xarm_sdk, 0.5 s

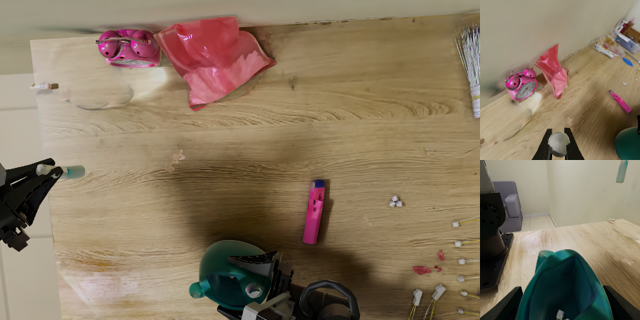R 180 114 90, -3 99 -14, 100 3 0, 81. L 323 372 230, 70 -54 -47, -48 -84 26, 13. Camera 480 134 809, -14 2 -99, 24 -97 -5
right.set_servo_cartesian([180.0, 113.5, 90.0, 179.5, -81.9, 92.5])
right.set_gripper_position(750)
left.set_servo_cartesian([323.5, 371.9, 229.8, 151.0, -57.8, -4.5])
left.set_gripper_position(124)

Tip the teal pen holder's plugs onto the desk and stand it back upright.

right.set_servo_cartesian([180.3, 114.0, 104.0, 177.8, -82.2, 94.2])
right.set_gripper_position(682)
left.set_servo_cartesian([323.4, 371.9, 229.7, 151.2, -57.9, -4.8])
left.set_gripper_position(0)
